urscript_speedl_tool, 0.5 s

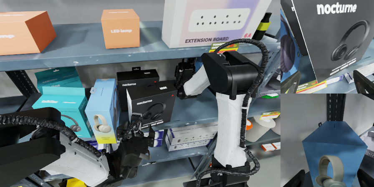R 286 387 655, 54 6 84, 84 -1 -54, 92. L -9 455 329, 15 18 97, 99 1 -15, 94. Camera 547, 0 65 76, 100 0 0

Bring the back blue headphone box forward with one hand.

speedl(in_tool([-0.003, 0.001, 0.035, -0.12, 0.00, 0.01]), a=5) # right
rq_move(3) # right
speedl(in_tool([0.000, 0.000, 0.000, 0.00, 0.00, 0.00]), a=5) # left
rq_move(1) # left
